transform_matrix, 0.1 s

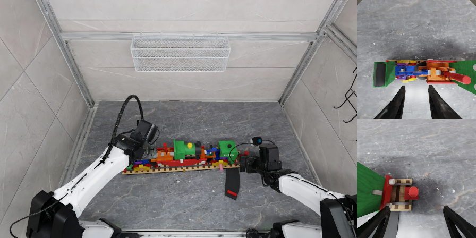R 322 -269 72, 69 4 -72, 7 -100 1, 93. L 305 191 174, 50 0 -86, 8 -100 5, 41. Camera -120 65 888, 64 -1 -77, 0 -100 1
right matrix: 0.717 0.068 0.694 0.322 0.059 -0.998 0.037 -0.269 0.695 0.014 -0.719 0.072; gripper: 0.093
left matrix: 0.860 0.076 0.504 0.305 0.089 -0.996 -0.001 0.191 0.502 0.045 -0.864 0.174; gripper: 0.041

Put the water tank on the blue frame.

right matrix: 0.701 0.066 0.710 0.331 0.048 -0.998 0.046 -0.263 0.712 0.002 -0.702 0.080; gripper: 0.094
left matrix: 0.861 0.076 0.503 0.305 0.089 -0.996 -0.001 0.191 0.501 0.045 -0.865 0.174; gripper: 0.042
